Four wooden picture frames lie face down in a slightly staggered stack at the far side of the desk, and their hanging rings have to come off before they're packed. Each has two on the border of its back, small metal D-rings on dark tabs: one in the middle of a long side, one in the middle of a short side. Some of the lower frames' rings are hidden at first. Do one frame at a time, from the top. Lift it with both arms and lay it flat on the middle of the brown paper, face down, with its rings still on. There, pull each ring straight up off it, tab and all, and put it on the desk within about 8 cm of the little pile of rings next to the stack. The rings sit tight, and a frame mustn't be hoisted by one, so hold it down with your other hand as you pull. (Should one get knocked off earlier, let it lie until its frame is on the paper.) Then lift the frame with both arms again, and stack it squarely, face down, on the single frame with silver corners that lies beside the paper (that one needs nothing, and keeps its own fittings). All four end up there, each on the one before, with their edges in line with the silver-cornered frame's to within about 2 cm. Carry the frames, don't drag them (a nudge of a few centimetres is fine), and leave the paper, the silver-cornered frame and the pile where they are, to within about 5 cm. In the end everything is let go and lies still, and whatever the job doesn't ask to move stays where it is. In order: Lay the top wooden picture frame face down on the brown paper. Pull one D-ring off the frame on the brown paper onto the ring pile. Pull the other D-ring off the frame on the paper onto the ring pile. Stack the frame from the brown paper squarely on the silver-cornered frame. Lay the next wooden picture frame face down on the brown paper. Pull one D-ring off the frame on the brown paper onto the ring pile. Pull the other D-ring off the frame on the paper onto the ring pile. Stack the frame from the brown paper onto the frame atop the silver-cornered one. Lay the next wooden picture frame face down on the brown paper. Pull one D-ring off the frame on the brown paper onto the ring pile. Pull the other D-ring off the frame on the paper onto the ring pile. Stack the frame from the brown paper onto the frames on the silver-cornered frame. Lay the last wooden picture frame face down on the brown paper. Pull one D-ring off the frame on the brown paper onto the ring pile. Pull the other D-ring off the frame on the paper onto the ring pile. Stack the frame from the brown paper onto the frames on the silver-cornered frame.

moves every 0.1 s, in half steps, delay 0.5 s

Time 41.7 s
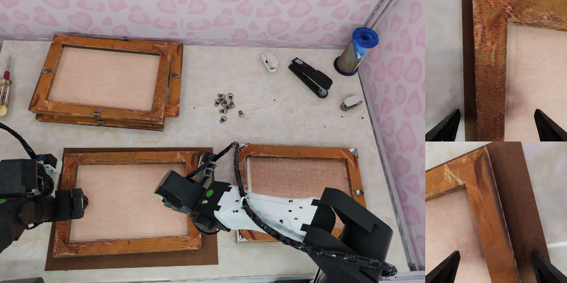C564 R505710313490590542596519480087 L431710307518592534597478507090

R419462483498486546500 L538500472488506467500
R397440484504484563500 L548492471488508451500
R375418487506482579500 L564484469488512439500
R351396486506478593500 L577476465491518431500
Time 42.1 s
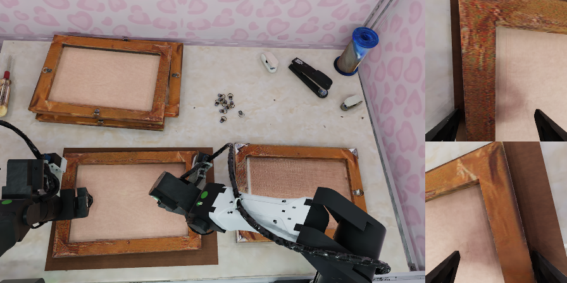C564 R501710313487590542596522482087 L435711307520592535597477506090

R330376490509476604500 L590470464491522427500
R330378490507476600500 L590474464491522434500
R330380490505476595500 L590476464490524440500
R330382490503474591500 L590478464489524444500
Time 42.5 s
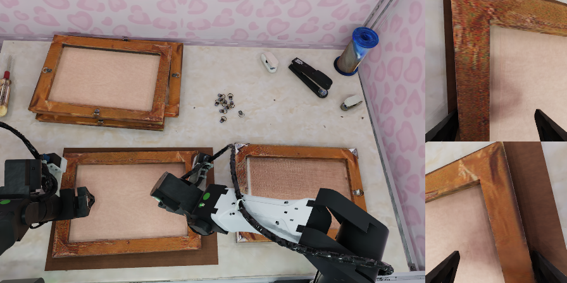C564 R501710313484589543595526482088 L435710307526590536595470508090

R331382488503474591500 L590478464489524444500
R331382488503474591500 L592478465488522446500
R331382488503474591500 L592478465488522446500
R330382490504474589500 L592478465488522446500
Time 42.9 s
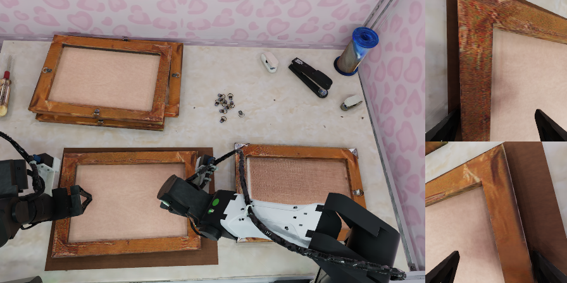C564 R501709312478586546593533483088 L435709307534586537591460509091

R330382490502474588500 L592478465488522446500
R329364492506474590500 L591466469491524445500
R328346493506474593500 L591452474493524446500
R329328496508476594500 L592440476496524446500
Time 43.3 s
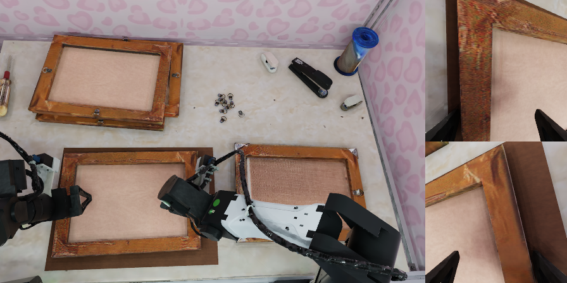C564 R501709312478586546593533483088 L435709307535586537591460508091

R328312498510476595500 L590428483500524446500
R327294500513476594500 L590416491505524447500
R324278505516476597500 L588406502509524447500
R322268508518478598500 L588402509513526447500
R322264511519478599500 L590402510513526447500
R323280509520478597500 L591414504512526446500
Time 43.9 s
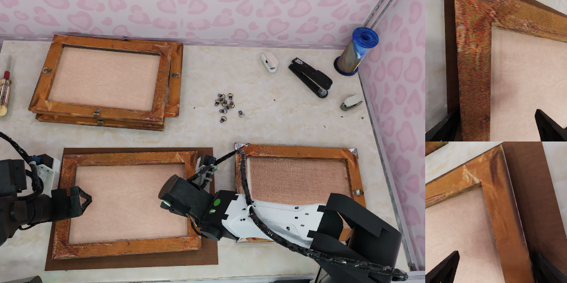C564 R501709312477586545593533483088 L435709306535587535591460509091

R324296507519478596500 L593428498510526445500
R325308506519476596500 L594438492507526446500
R325312506519476596500 L594440492507526446500
R325314506519476596500 L594440492507526446500
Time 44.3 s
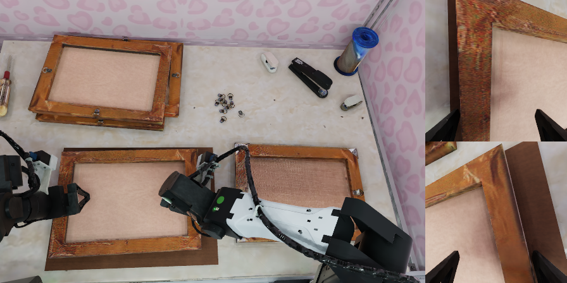C564 R501703312476586545592535483089 L435703307535587536591460509091

R325314506519476596500 L594440492507528446500
R325314506519476596500 L594440492507528446500
R325314506519476596500 L594440492507526446500
R344308510518478593500 L607418490508528444500
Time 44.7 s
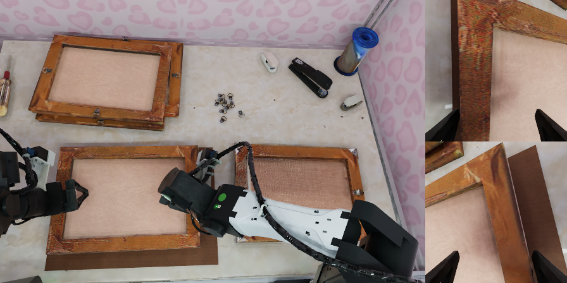C564 R501700312476586545592535483089 L434701308535586537591460508091

R361304513519480591500 L621398490507528443500
R386296514520478590500 L644380502513532445500
R406296513521474588500 L660372514518532448500
R425310511521470585500 L683380516516532447500
R438330506520468582500 L697384515515532446500
R445352506519464580500 L706388520516530444500
R446368504520460578500 L710382532519526442500
R450382502520456575500 L714374544526524438500
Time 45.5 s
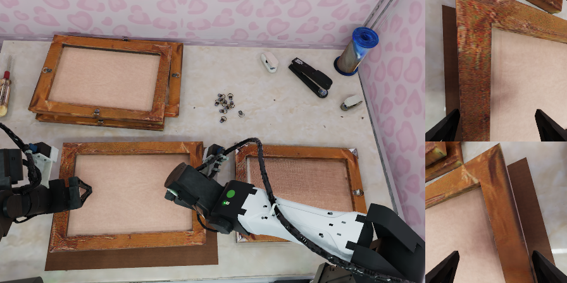C564 R505695314477585547591536481089 L439695309536585539591460505091

R454392502520454571500 L719360556532520435500
R461402502519452565500 L725348565537518431500
R467410501519450561500 L730336573541516429500
R474424496515450556500 L737328572542516427500
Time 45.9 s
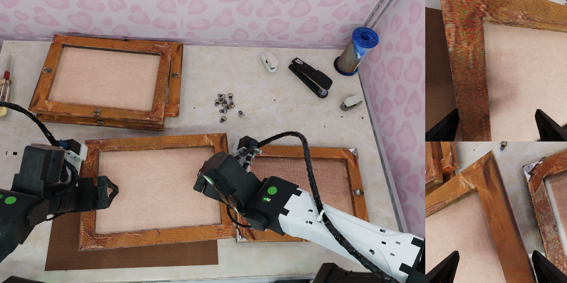C564 R521688317478584551591536478089 L455692308538586535591459501091

R482436491514448551500 L743322571544516424500
R486446484510448548500 L747318567542516423500
R489458479507446546500 L750314566542516420500
R492470471504448547500 L752312563541516417500
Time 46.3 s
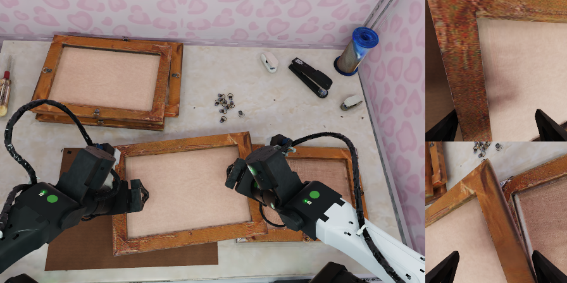C564 R538687319477582552589539478089 L472693306538587530591459503091

R492480467500448547500 L754308559541514417500
R487482464499450548500 L753308554539514416500
R484478465499452551500 L753308549537512417500
R478474468500454554500 L750312543534512418500
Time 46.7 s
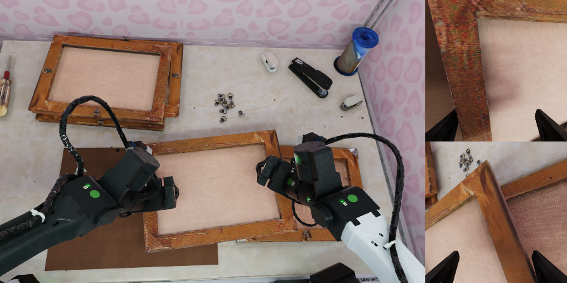C564 R555686321477582553589540476089 L489693308539587530591459503091

R473466474504458559500 L750316536531514418500
R468456483509460562500 L752316525528516419500
R463454487511464566500 L751318515526516420500
R458454488512466568500 L751322508525518421500
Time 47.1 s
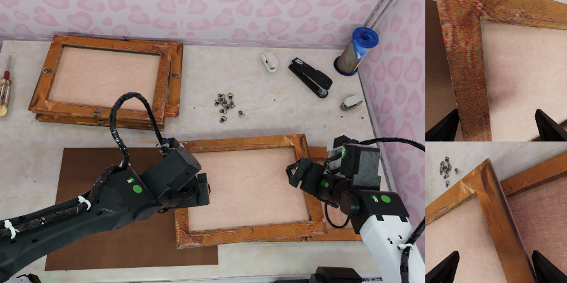C564 R573689319479584549589538473089 L507691310540586531590457502091

R453458488511470570500 L750328501522518422500
R442470488512472573500 L742340496519518423500
R430480488511474575500 L733350490519520423500
R402494487511476577500 L709358487519520420500
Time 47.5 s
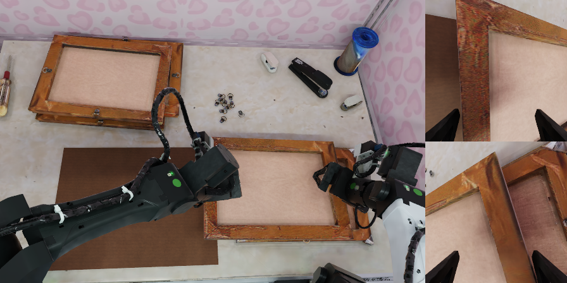C564 R591691318481587545589535470089 L524689315541584535589455502091

R381500488512478576500 L692360486520520418500
R364486489513480574500 L674350484521520416500
R361474490513484574500 L670334487522520415500
R361468490513486574500 L670324487523522413500
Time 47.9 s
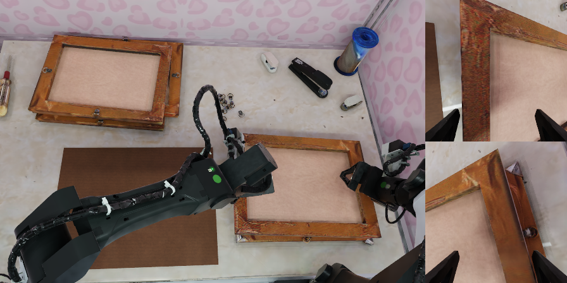C564 R607692319482588544590533471089 L540688318541583536589455502091

R362468488511488575500 L670322487523522413500
R361468485511488575500 L669322484523522413500
R361468485508488575500 L669322484523522413500
R361468485508488575500 L668322486523522413500
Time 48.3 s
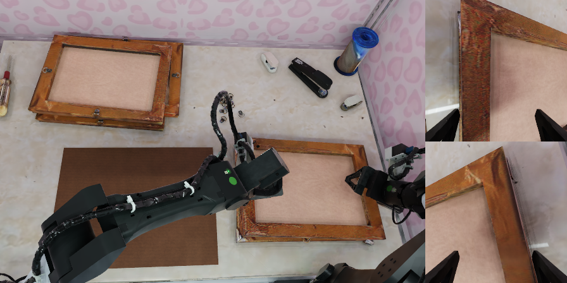C564 R611697318479588542590534474089 L545694318539585536590457503091

R359468484508488575500 L668322486523522413500
R360480480508488575500 L670332482523522413500
R359492477508488575500 L670342479523522413500
R356498475505488576500 L668354478522522415500
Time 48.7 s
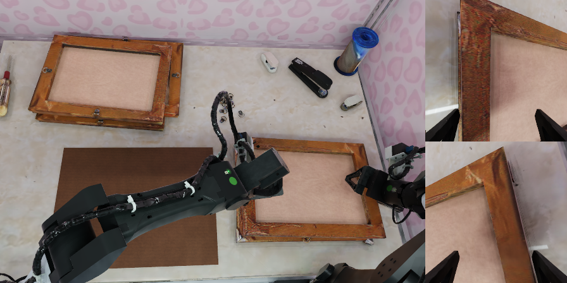C564 R611697319479587544591534476089 L545694318540585536590456504091

R354496474504488578500 L666366477521522416500
R354492474501490578500 L666378475519522420500
R352492473501490578500 L666382475519522420500
R351492472500490580500 L664386474516524421500
R350494469499490579500 L662390473515524422500
R349496466498492581500 L663390471515524422500
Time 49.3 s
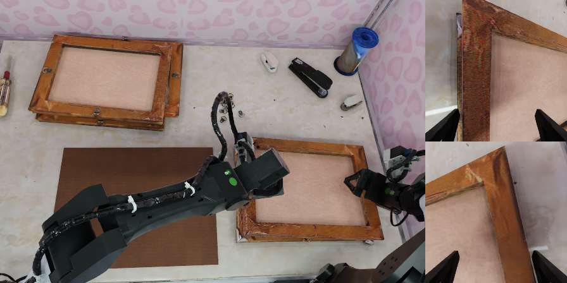C564 R611700318479587544591534476089 L545694318540584537590456504091

R348498465496492580500 L663392471515524422500
R348496465496492580500 L663382471515524422500
R349494464496492580500 L662372473515524422500
R349494464496492580500 L662368473515524422500
